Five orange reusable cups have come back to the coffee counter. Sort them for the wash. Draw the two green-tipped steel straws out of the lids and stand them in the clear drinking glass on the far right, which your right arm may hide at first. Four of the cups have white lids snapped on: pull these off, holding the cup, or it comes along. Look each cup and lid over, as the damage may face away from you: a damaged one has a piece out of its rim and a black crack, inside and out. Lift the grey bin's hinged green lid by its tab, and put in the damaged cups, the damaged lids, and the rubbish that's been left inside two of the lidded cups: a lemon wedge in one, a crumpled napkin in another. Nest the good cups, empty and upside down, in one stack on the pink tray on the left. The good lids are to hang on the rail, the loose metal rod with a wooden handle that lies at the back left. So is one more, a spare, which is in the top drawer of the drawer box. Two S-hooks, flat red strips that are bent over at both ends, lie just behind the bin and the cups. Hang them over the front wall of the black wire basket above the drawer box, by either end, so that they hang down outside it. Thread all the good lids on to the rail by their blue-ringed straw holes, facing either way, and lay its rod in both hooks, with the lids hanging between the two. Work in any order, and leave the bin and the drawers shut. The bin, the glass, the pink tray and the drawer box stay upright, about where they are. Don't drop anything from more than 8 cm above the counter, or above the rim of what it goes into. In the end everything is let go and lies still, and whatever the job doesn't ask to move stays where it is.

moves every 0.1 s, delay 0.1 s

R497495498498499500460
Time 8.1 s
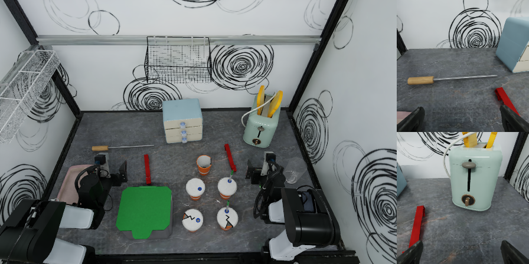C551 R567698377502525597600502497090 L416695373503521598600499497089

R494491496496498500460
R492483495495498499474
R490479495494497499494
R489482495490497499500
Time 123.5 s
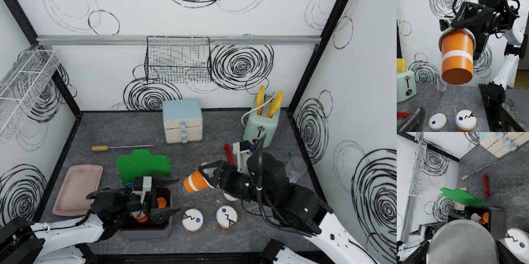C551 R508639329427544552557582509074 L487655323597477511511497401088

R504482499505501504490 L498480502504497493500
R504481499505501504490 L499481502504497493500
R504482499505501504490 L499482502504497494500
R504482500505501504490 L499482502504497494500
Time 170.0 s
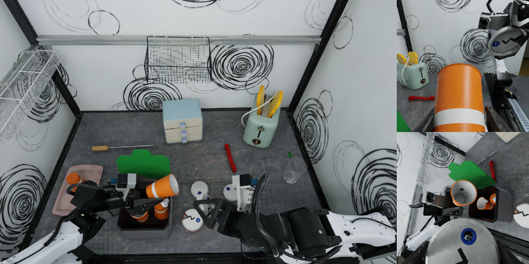C551 R504640306425539553552585512074 L473656325598492516516501401054

L485511493497505516490
L485511492497505515490
L485511492497505514490
L485510491497505514490
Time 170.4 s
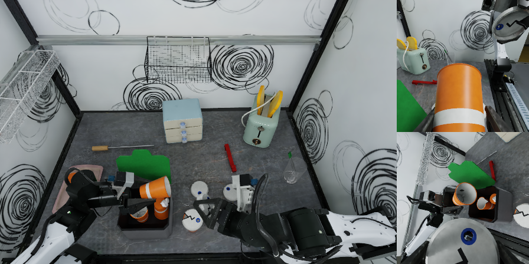C551 R504640306425539553552585512074 L468659326598508516516501401054

L485508490497505513490
L486507490498506513490
L485508489498506513490
L485509489497505515490
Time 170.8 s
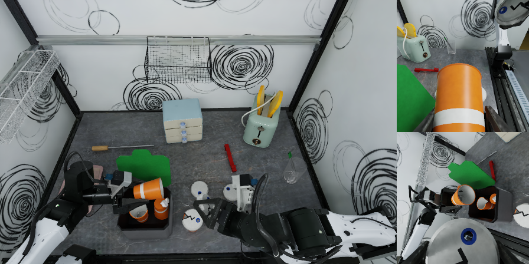C551 R504640306425539553552585512074 L462661326596522515515502401054

L483508488497505516490
R497503502501499498490 L481508487497505519490
R494505503502497497490 L478509489497504522490
R490509505503496494490 L478510487496504525490
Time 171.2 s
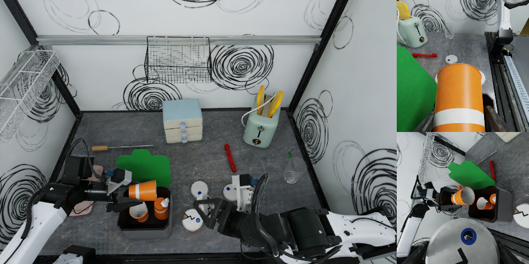C551 R504640306425539553553584512074 L457664327592538512513500401054

R486511505503494493490 L479510486496504527490
R480515504505490491490 L480510487495503528490
R476518504506488490490 L480509488495502528490
R471522505507485487490 L477508489495501528490
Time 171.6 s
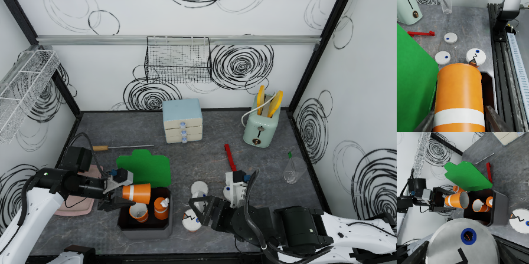C551 R501642309427543553559579516074 L451667326579560510512500401054

R467526506508483485490 L475507490496500529490
R465527506509482484490 L469506491497498529490
R465527505509482484490 L465505491498497530490
R466526505509481484490 L458504491499495530490
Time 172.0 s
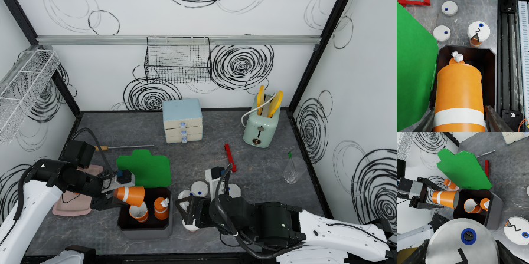C551 R492650312430553548569566528074 L444668326560580510513502401054

R468523507509482485490 L454503491499494530490
R469519509510483486490 L450502491501493528490
R469514509510483488490 L447501491502492528490
R476504506508486494490 L459499492502494521490
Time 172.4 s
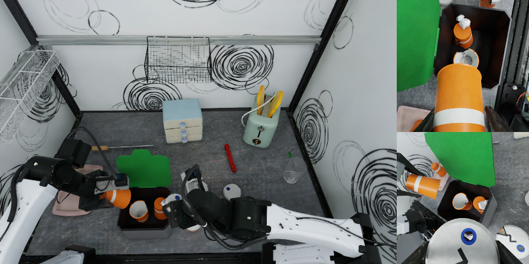C551 R483661315436564543577548543074 L431670325535593513518507402054

R477503507507487494490 L459496492504495520490
R476505508508487493490 L457495493505495520490
R477505508507489494490 L462495493505495517490
R478509508506489493490 L460496496503496517490
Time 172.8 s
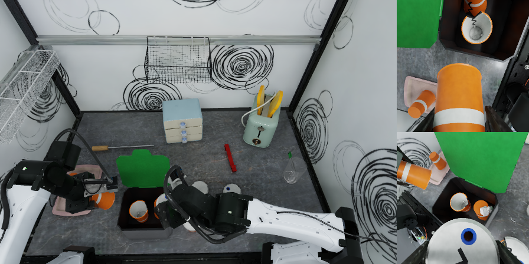C551 R477665317439568540576536555074 L419671325515597519523515404054

R479509508506489492490 L458498500502496518490
R478506509506490493490 L457499503501496518490
R479509509506490492490 L459500510498499517490
R481511509506490492490 L460501517496500516490
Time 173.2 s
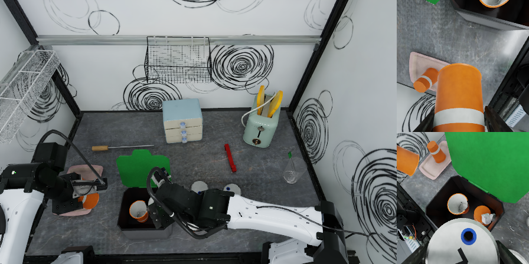C551 R471669319443572539574525563074 L406670325498598521526521406054

R480512511506490491490 L459500524495500515490
R486508508505493494490 L471497520498501511490
R486508508505493493490 L474495524498502510490
R486509509505492493490 L475493527497503509490
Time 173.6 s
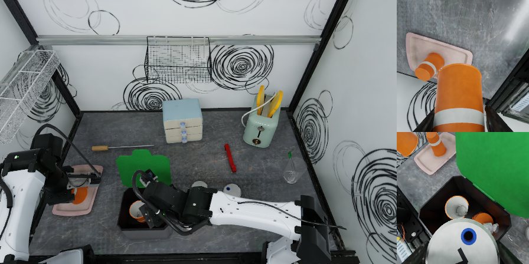C551 R465673321446575538570515570074 L396673331486598514525517405054

R483511510506492491490 L472495531493502509490
R486517509505493491490 L470499534490502508490
R490520508504494492490 L471499533489502508490
R494517506503495493490 L475497528491502507490
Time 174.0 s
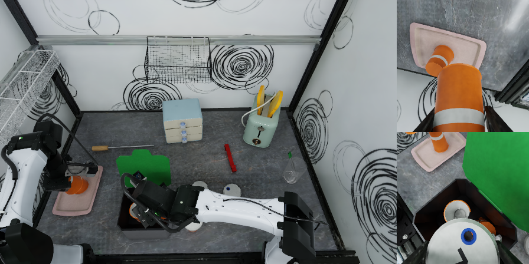C551 R460677323450578538566506575074 L388674342481598506522511403054

R496518505503496496490 L477499524491502507490
R497518504502497498490 L480500518490502506490
R498518503 L483500514491501505490
R500523501 L488505507492501504490
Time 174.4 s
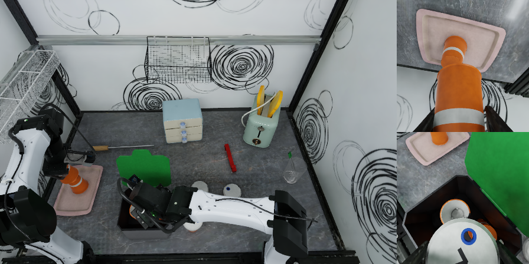C551 R459681324452579538563501578074 L381676353475597499520505402054

R501525501 L492507500494501503490
R502524501 L495508498495500503490
R501520502 L495509499496500502490
R501516501 L497509499496500502490
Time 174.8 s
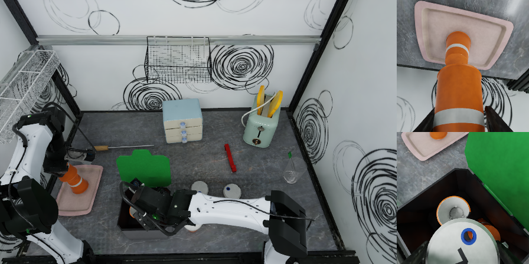C551 R459686324452579538563500578074 L378678355473596496519501402054

R501514501 L498510498497500501490
R503514501 L498509497
R504515500 L499509496
R504514500 L499509496
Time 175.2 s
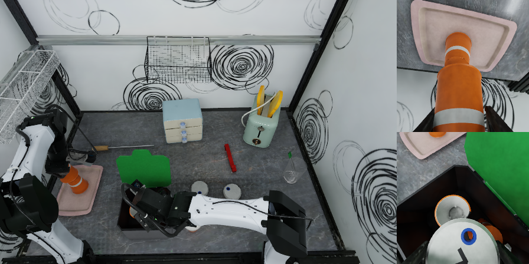C551 R459689324452579538563501578074 L378681356473596495519500402054

R504512500 L499506496
R503510500 L499503496
R502508500 L499499497
R502506500 L499498496
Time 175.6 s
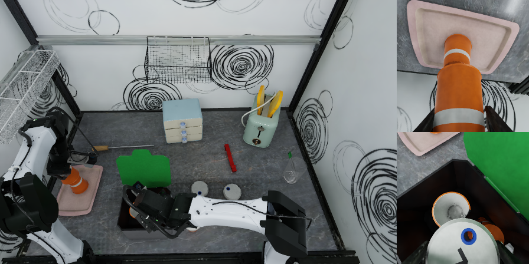C551 R460691323453579538563500578074 L378684356473596495519500402054

R502506500 L499498495
R503506500 L499498495
R503506500 L499498495
R503507500 L500498495
R503507500 L500499495
R503507500 L500498495
R503506500 L500498495
R503506500 L500498495
R502505500 L500499495
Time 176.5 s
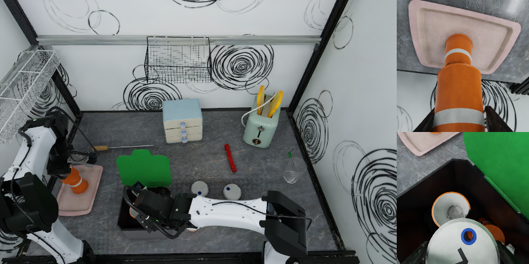C551 R460691323452579538563500578074 L378684356473596495519500402054

R501503500 L500498495
R501503500 L500498495
R501503500 L500498495
R502503500 L500499495
R502503500 L500499495
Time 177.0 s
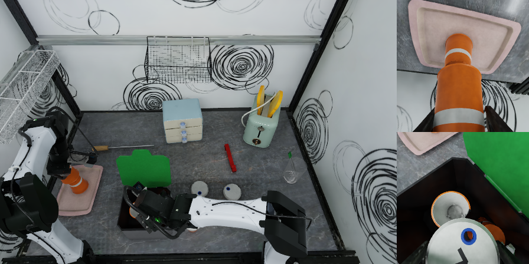C551 R460692323452579538563500578074 L377684356473596495519500402054

L500499495
L500499495
L501499495
R500500500500500501514 L502505499
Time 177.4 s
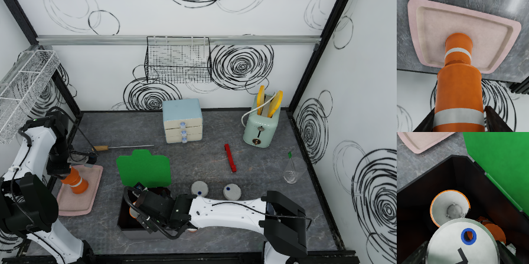C551 R460692323453579538563500578074 L377684356472596495519500402054

R500499499500500501513 L503511504498500502490
R500499499500500501510 L503518506
R500498500 L502524508
R500489500 L502529508
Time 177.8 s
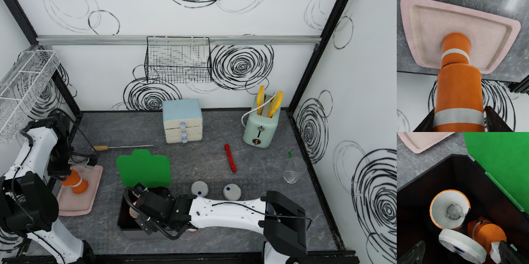C551 R460693323452579538563500578085 L377686355471595492519498402054

R500479500 L502531508
R502466500 L502537507
R502453500500499501500 L502546507
R512455498500498501500 L502539506
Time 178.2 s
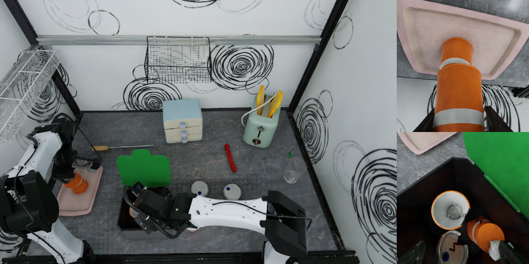C551 R460689323453579538563500578085 L377694355470595492518497402054

R523465495500496500500 L501522510503499500490
R538481491499495499500 L500510511505499501490
R546492490499494498500 L501506509504499500490
R541501490498494496500 L501505506
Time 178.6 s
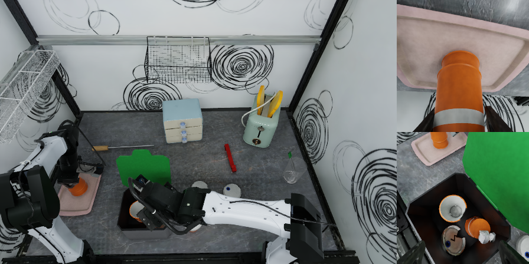C551 R466678322448576538560501580085 L377701356470595491518497402054

R538504490498493497500 L502504505
R538507489499493498500 L503504505
R545511488499492498500 L503503504
R531505491499494500500 L503503504
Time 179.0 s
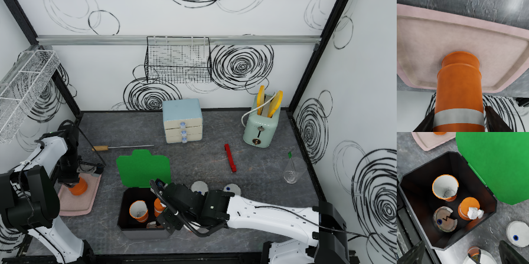C551 R479679320448578535556500583085 L377702356470595492518498402054

R528506491499494501500 L502503504
R527512491499493500500 L503503504
R531517490499493499500 L503503504
R523510492499494500500 L503503504
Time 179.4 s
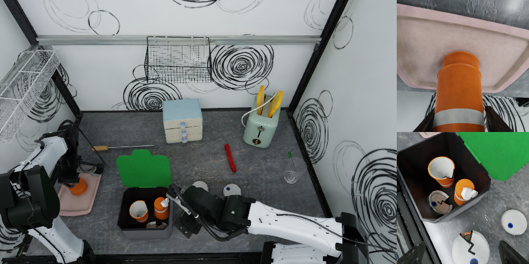C551 R490683318446578533552500585085 L377702356470595492518498402054

R516507493499495501500 L502503504
R513507494499495501500 L503503504
R513508494499496501500 L502503504
R511505495499496501500 L502503503
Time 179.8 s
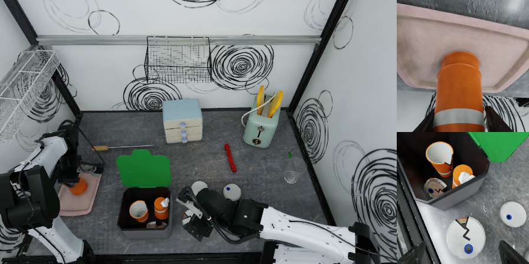C551 R496686316445578531549499587085 L377702357470595493518498402054

R508503495499497501500 L502503503
R506502496499497501500 L502503503
R506504496499497501500 L502503503
R507504496 L502503503
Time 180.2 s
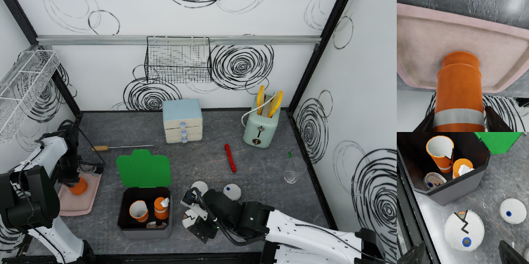C551 R499687316444577530547499588085 L377702357470595493518498402054

R507504496 L502503503
R505502497 L502503502
R503501498 L502502502
R501500498 L501501501
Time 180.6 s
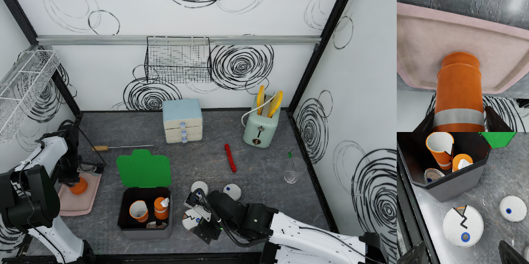C551 R501688315443577530546499589085 L377702357470595493519499402054

R500500497
R500500497
R500500497
R500500497
R500500498
R500500498
hold
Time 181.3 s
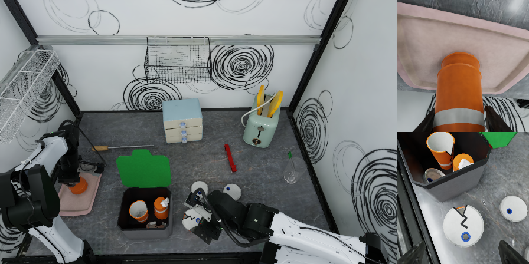C551 R501688315443577529545500589085 L377702357470595493519499402054

hold
hold
R496506503 L501500500500500500536
R490512507 L501500500500500500536
